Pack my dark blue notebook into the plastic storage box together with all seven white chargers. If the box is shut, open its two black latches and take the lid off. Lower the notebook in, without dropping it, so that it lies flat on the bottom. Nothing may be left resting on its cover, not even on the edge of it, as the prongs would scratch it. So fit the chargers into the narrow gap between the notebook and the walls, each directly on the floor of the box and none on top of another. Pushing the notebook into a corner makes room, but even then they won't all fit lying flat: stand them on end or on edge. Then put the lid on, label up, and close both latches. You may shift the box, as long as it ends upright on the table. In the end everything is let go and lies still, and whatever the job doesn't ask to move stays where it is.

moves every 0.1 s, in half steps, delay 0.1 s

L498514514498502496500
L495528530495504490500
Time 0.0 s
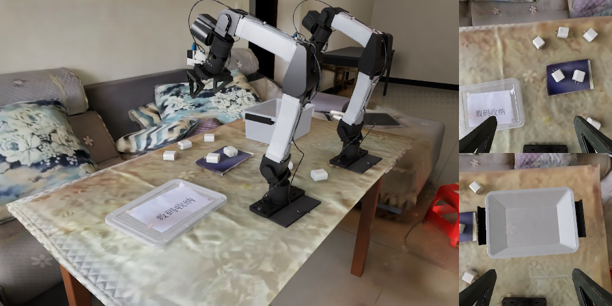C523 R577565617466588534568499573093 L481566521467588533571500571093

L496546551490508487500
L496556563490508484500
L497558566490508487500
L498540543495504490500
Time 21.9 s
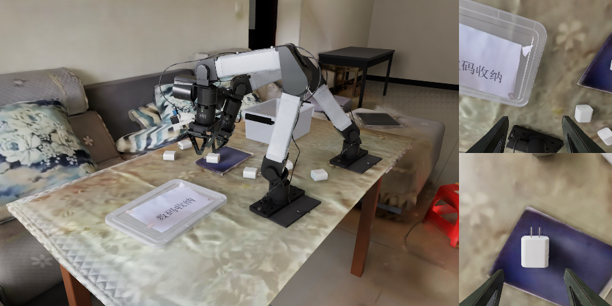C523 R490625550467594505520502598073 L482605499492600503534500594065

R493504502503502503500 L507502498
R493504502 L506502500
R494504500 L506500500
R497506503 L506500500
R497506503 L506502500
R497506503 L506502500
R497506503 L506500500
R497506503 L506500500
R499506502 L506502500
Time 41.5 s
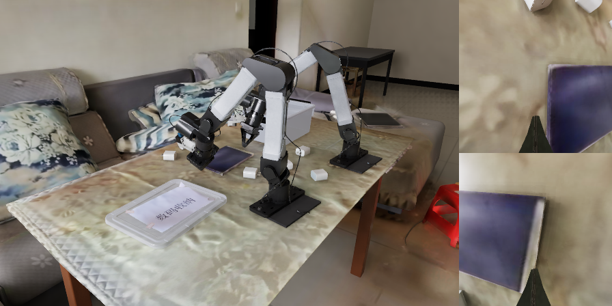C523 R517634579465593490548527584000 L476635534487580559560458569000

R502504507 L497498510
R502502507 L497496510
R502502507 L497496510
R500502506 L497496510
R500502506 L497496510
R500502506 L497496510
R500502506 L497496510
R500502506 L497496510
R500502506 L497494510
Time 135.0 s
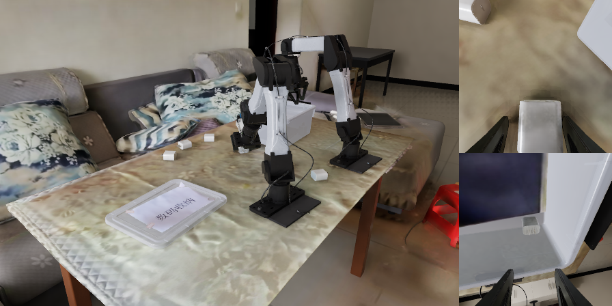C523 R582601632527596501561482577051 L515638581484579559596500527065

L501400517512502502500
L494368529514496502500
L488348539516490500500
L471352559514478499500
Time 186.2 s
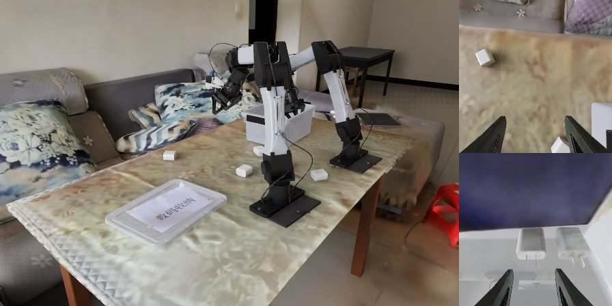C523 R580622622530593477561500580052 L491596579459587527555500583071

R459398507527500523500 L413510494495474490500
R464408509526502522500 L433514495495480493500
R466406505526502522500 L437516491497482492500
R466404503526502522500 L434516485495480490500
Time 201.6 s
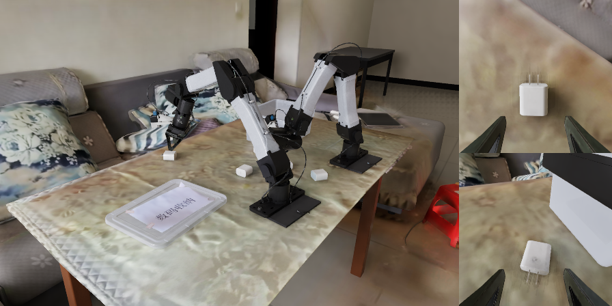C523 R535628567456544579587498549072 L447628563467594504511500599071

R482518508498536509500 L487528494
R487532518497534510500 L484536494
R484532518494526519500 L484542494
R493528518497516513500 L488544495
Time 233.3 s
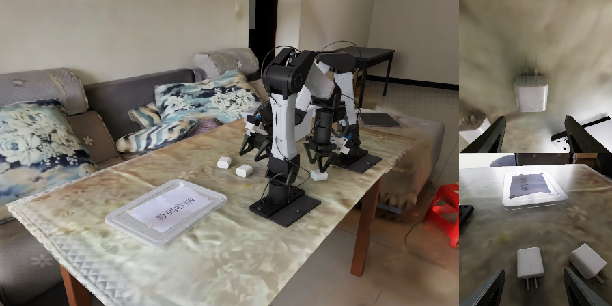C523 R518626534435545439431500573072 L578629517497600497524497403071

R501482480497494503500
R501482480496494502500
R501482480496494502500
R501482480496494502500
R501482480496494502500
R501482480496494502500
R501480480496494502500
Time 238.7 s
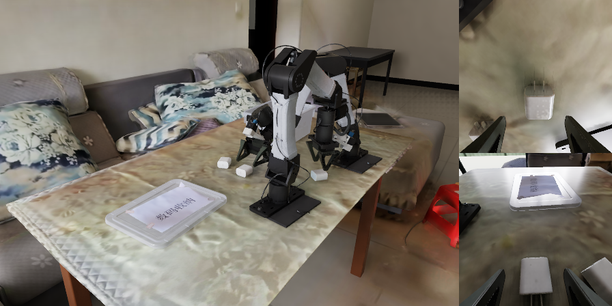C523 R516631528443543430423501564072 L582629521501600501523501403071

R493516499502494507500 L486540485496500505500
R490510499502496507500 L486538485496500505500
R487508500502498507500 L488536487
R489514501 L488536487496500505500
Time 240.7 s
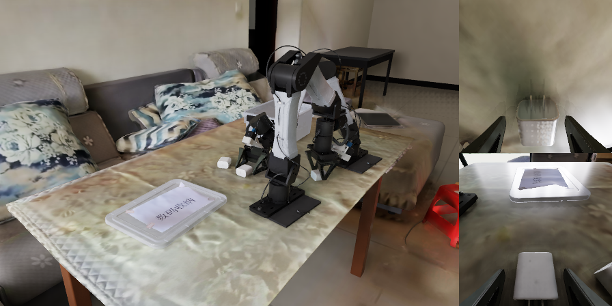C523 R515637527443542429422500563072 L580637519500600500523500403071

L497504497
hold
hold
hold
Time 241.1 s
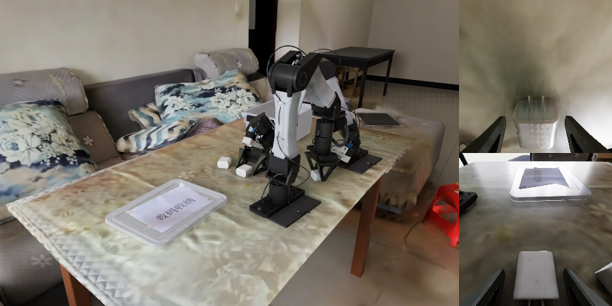C523 R515637527443542429422500562072 L580638519499600499523499403071

hold
hold
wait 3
R502502501501500498491 L500500500500500500491
R502502501500500497491 L500500500500500500491
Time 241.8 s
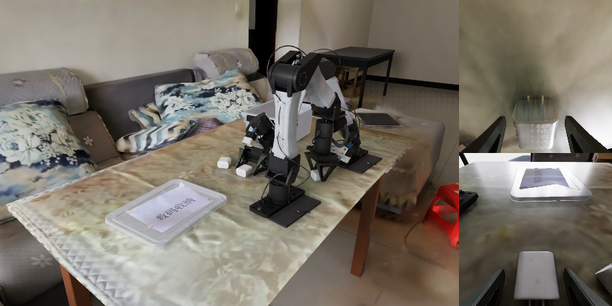C523 R515637527444542429421499562068 L580638519499600499523499403068

R502502501500500497482 L500500500500500500482
R502500501500500497482 L500500500500500500482
R502500501500500497482 L500500500500500500482
R500500500501500498482 L500500500500500500482
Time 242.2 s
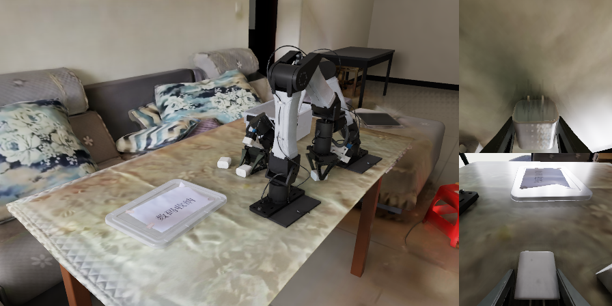C523 R515637527444542429421499562043 L580638519499600499523499403042

R499500502501502498482 L500500500500500500482
R499500502501502498482 L500500500500500500482
R499500502501502498491 L500500500500500500491
R499500502501502498491 L500500500500500500491
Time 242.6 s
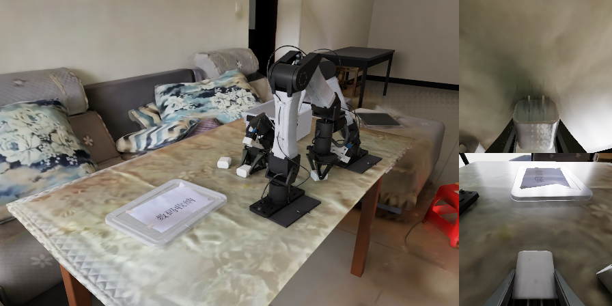C523 R515637527444542429421499562042 L580638519499600499523499403042

R499500502501502498491 L500500500500500500491
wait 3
R499488502500502500490 L503490503
R496478502 L508480506503500497490
R496454502 L509456508
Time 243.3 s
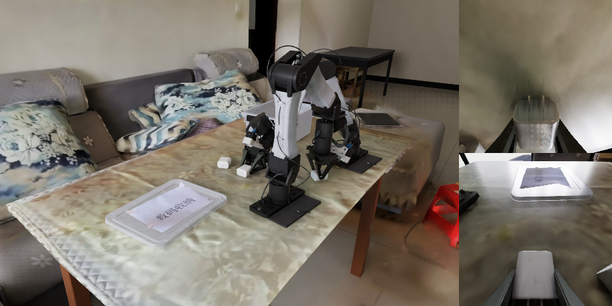C523 R516637527445543429421501562042 L580638519499600499523499403042

R494434500 L512430510505500494490
R489402501499502510490 L517416517508500491490
R482376503500502516490 L522414521510500488490
R474364509500504516490 L518438518509500489490
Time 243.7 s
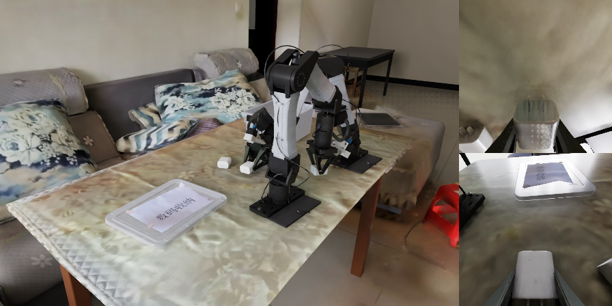C523 R519630527447548430422506562042 L579630518498600498523498403042

R469364515498506514490 L515460516508500491490
R466370521498508512490 L512470513506498492490
R470402519498508512490 L509472511505498494490
R468404531501514508490 L511472512506500492490
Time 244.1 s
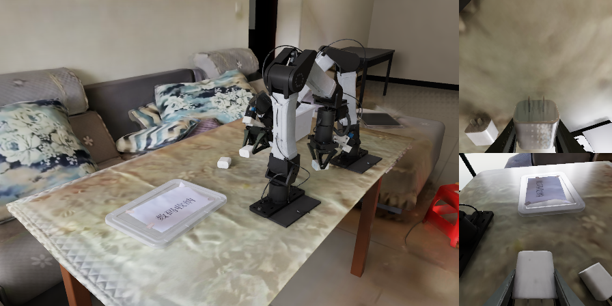C523 R517615528447548430423505563042 L580628519498600498523499403042

R470406545501520498490 L512472513508500494490
R462390554501524498490 L512474513508500494490
R455380565502528501490 L510472513506500492490
R459386573501532496490 L510470513506500492490
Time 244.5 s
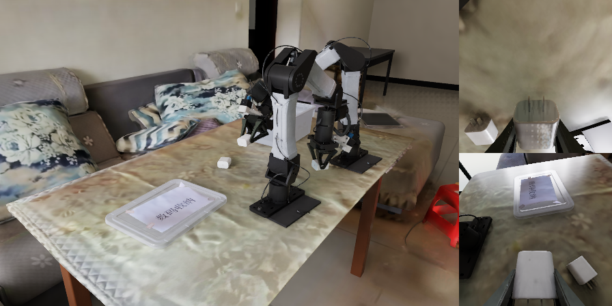C523 R515606534447556436429512570042 L580628519498600498523499403042

R464406567501530496490 L510470513506500492490
R467418569502532494490 L483462520508510494490
R473428574502532488490 L455452528508520494490
R474438567501528493490 L457454529508520494490
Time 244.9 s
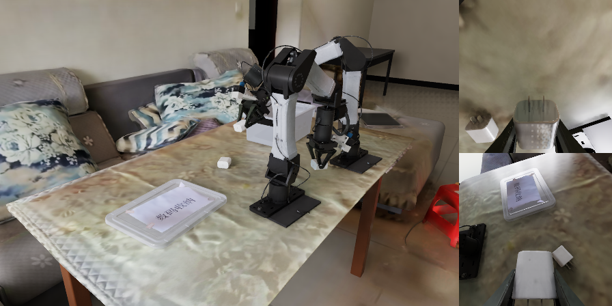C523 R513598544446564446442519579042 L576626520498600498522498402042

R474444564503526497490 L449464522507528495490
R482460558502526491490 L439474516504534495490
R484464562502528486490 L423478513503538497490
R480468554502524491490 L439486503501534498490
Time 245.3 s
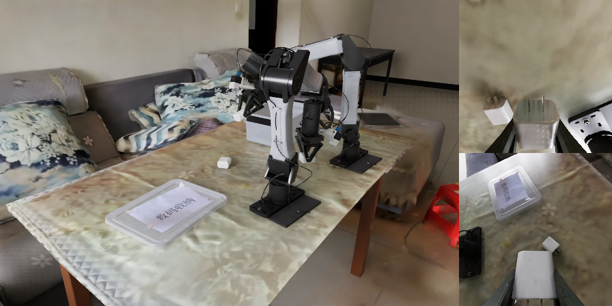C523 R513592552446570453453521586042 L565622524499600500512500401042

R483470557502524491490 L439492495501538498490
R489470562502526488490 L430496490501542498490
R491468569502530486490 L419496487501544498490
R495466577503532484490 L423508482501548498490
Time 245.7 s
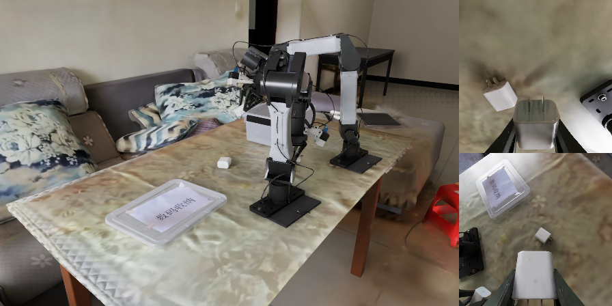C523 R514589559449577460466524591042 L553622523499600500498500400042

R501466579504534483490 L427520477501550498490
R497472568505530488490 L446520477501544498490
R503472574505532485490 L471532488501534498490
R516472580504536480490 L487544497501526498490
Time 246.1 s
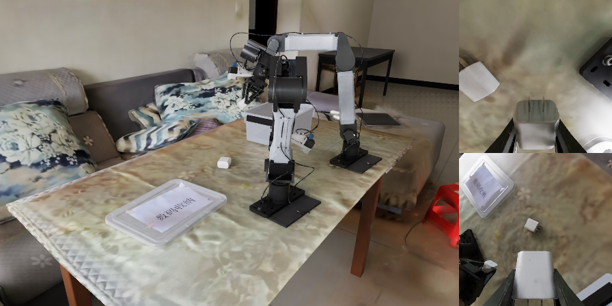C523 R517585568455584468482526595042 L543627519498600499481499402042

R505478568505530488490 L494534495498516499490
R510478569505532488490 L495532493498508499490
R524480570504534480490 L497532500
R515482560505528485490 L497526497
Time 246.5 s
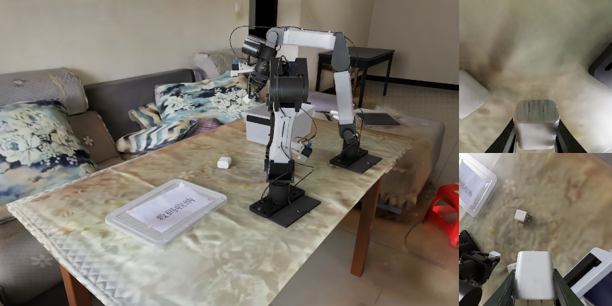C523 R523583577464590475499526597042 L542634519498600500475500403042

R518482565508530488490 L498518493
R535484567507532482490 L498514499
R527486560505528485490 L500510500
R531488563509530492490 L498506499
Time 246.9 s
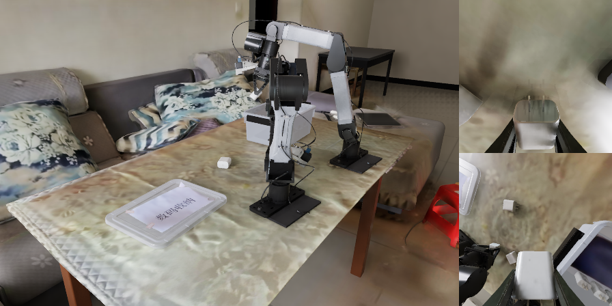C523 R530580585472594482514523596042 L542637519498600499474499403042

R543492558511532491490
R557490556511534491490
R571490555513536490490
R581488550515538492490
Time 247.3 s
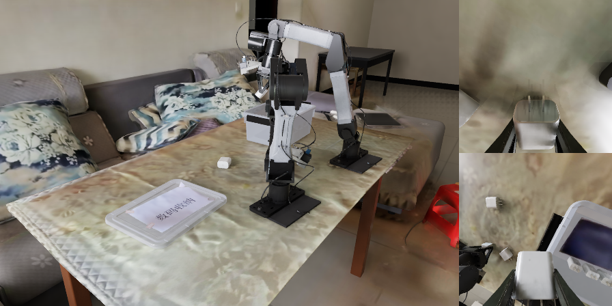C523 R537581592478597489529518594042 L542637519498600499475499403042

R580488548516536493490
R581500543513536488490
R584514540510534482490
R574518534507532482490
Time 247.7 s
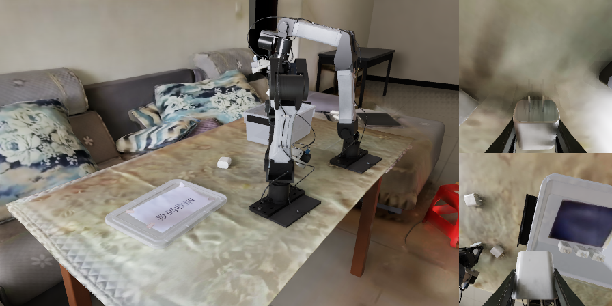C523 R550582598484599496544510589042 L542637519498600499474499403042

R565534529503528479490
R559548524501526474490
R551548520498522475490
R541558517495518475490
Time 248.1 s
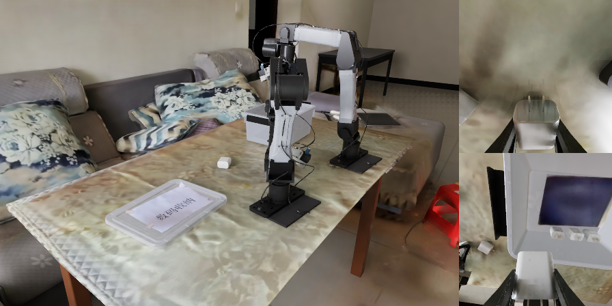C523 R559589600498600496554504584042 L542637519498600499474499403042

R531570516491514471490
R524570512489512472490
R515576507486510473490
R512570502488508477490
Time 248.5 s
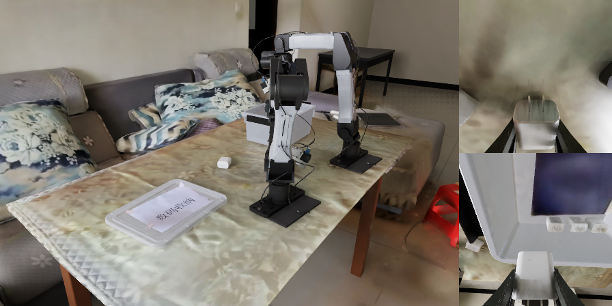C523 R563599600513599489557502582042 L542637519499600499474499403042

R509558502490508481490
R504552501493508484490
R502546501493508486490
R502544501495506488490
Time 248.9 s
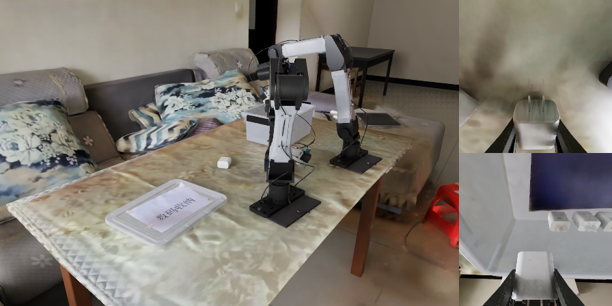C523 R564606599522596482559502581042 L542637519499600499474499403042

R502540501496506489490
R499530502497504492490
R499528502498504493490
R497528500498504493490
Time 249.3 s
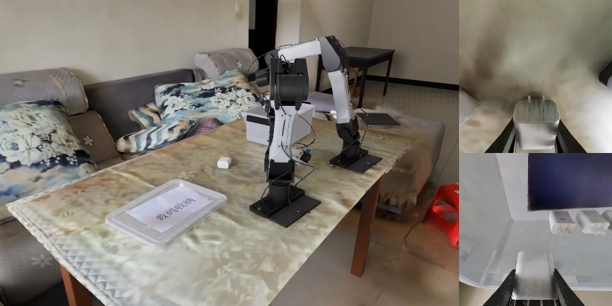C523 R565610599526594479559502581042 L542637519499600499474499403042

R498530499498504493490
R498532499498504493490
R498530499498504493490
R499524502498504496490
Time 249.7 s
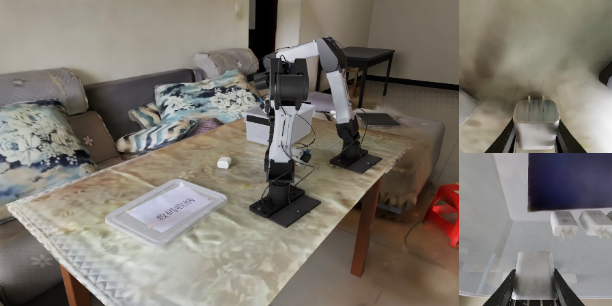C523 R565613598529593477559501581042 L542637519499600499474499403042

R499518502
R497516503
R497514503
R497514503
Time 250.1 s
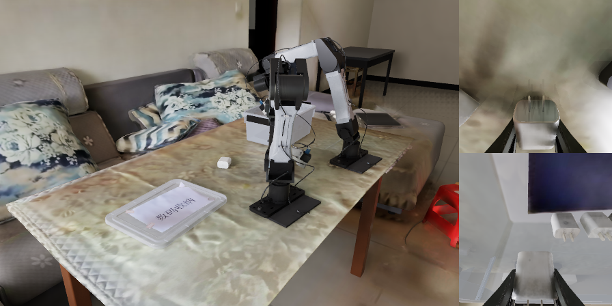C523 R565613598529593477559501581042 L542637519499600499474499403042

R497514503
R497514503
R497514503
R499512502
R502508501
R502504501
hold
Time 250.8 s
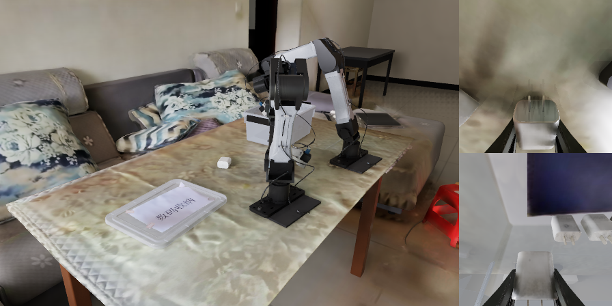C523 R564615598530593477560501580042 L542637519499600499474499403042

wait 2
R500512500
R500520500
R501518498
R503516500
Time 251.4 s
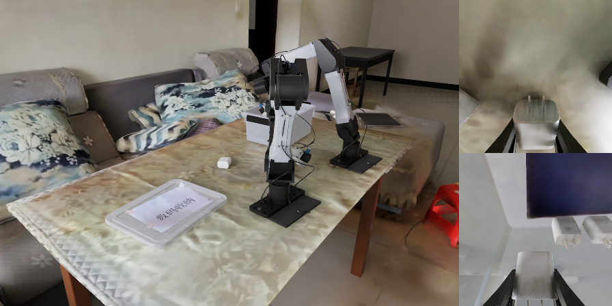C523 R564617598529593477560501580042 L542637519499600499474499403042

R501516498
R501516498
R501510498
R500506500
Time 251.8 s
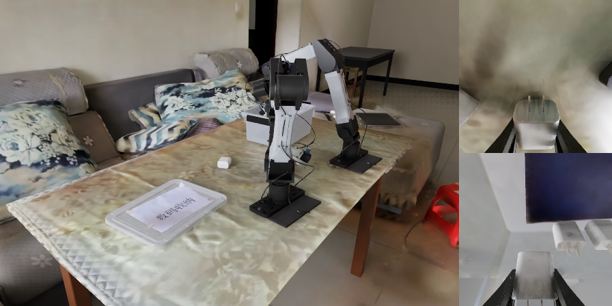C523 R564620598529593477560501580042 L542637519499600499474499403042

R500504500
R497502503
R493498505502500501490
R493496505
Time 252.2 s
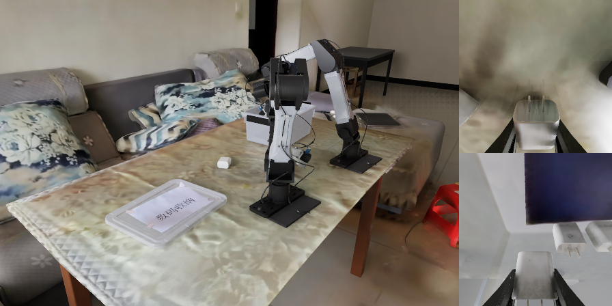C523 R564621598530593477560501580042 L542637519499600499474499403042

R493494505
R493494505
R493494505
R493494505
R493494505
R493494505
R493494505
R495496503
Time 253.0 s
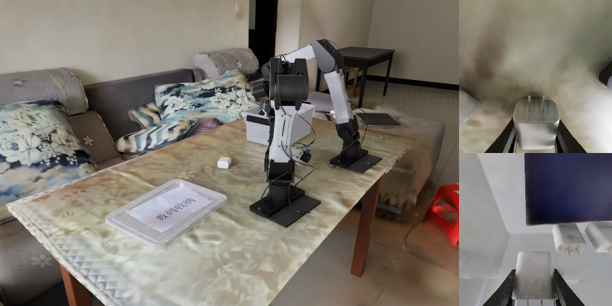C523 R564620599529593478561501580042 L542637519499600499474499403042

hold
hold
hold
R501504498 L500500500500500500525
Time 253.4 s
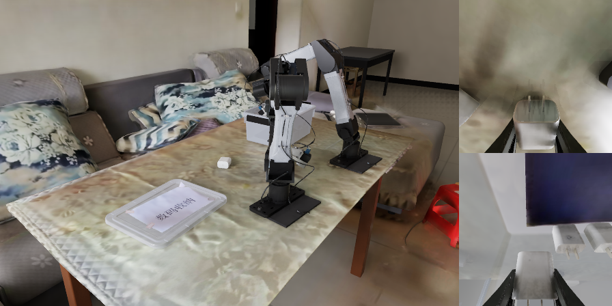C523 R563620599528593478561501580042 L542637519499600499474499403042

R504508498 L500500500500500500525
R508516494 L500498500500500500515
R512526492
R520534486498500499490 L502480507503500500500
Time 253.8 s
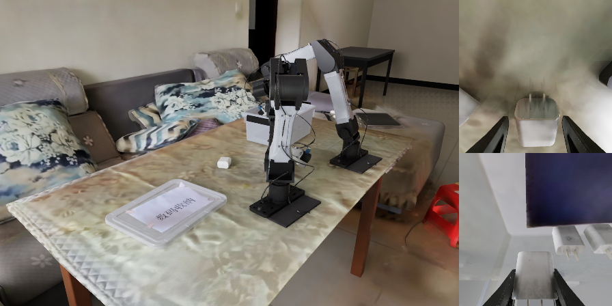C523 R563621599527594479561501580042 L542637519499600499474499403065

R524534484 L502462513506500500500
R524530484 L503442515506502500500
R521526484 L503434518506502500500
R519516487 L501452517
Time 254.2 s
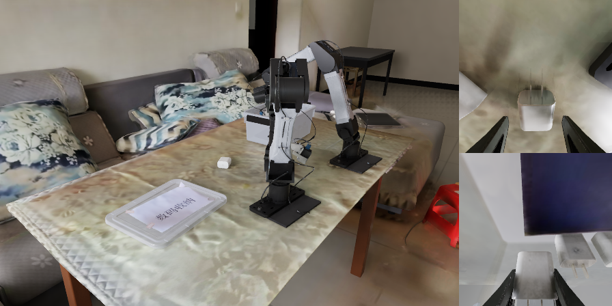C523 R565627598529593478561501580042 L542631519499600500474499403065

R515516489 L501468514
R512518492 L501476508
R512522492 L501480508
R512524492 L501482511
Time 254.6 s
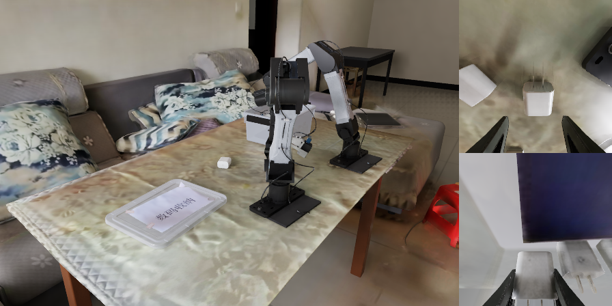C523 R565630598528594478561501580042 L542628519499600500474500403065

R512518492 L501486508
R512520492497500495490 L501488508
R514524493497500495490 L501488508
R514524493497500495490 L501488508
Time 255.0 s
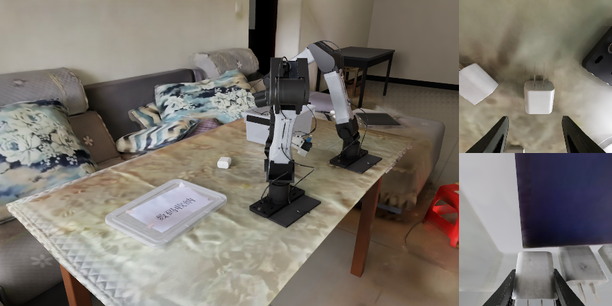C523 R565632598527594479561501580042 L542627520499600501474500403065

R515520492497500495490 L501488508
R515520492497500495490 L501488508
R515520492497500495490 L501488508
R515518492497500495490 L501488508
